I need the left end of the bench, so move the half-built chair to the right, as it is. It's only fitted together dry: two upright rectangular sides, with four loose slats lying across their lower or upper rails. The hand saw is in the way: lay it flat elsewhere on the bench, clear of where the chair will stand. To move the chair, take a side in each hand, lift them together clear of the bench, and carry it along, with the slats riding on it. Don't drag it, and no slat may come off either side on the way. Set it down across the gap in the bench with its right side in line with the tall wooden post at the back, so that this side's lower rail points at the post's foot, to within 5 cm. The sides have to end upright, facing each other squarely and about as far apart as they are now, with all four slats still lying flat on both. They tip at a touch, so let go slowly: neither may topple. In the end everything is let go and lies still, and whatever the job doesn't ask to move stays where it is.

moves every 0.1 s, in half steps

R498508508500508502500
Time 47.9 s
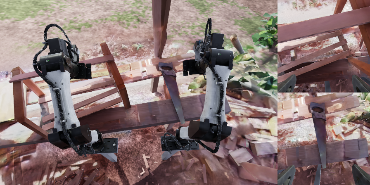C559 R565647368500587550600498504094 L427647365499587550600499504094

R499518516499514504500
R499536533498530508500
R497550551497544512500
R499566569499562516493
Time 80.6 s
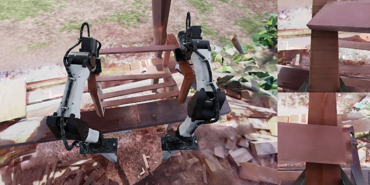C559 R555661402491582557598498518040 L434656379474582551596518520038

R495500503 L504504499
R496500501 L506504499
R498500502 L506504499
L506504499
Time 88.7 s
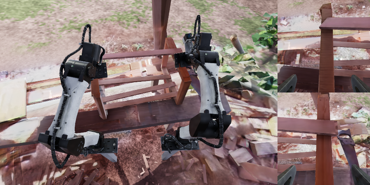C559 R556651390488573568598499518092 L440646368475576560597516520092

L502506502
L502506502
L502502502
hold
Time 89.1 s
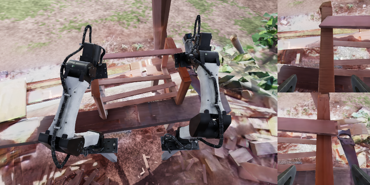C559 R556651390488573568598499518092 L440647368475576559597516520092

hold
hold
hold
hold
hold
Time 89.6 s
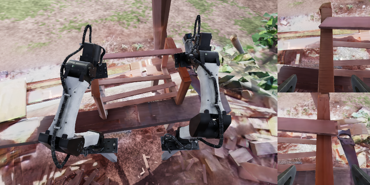C559 R556651390488573568598499518092 L440647368475576560597516520092

hold
hold
hold
hold
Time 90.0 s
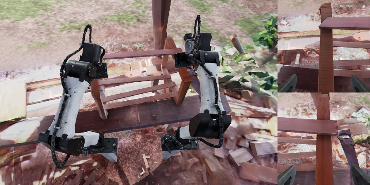C559 R556651390488573568598499518092 L440647368475576560597516520092

hold
hold
hold
hold
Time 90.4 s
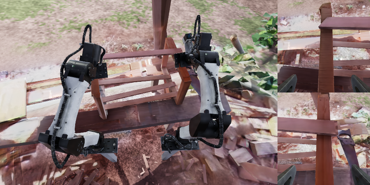C559 R556651390488573568598499518092 L440647368475576560597516520092

done
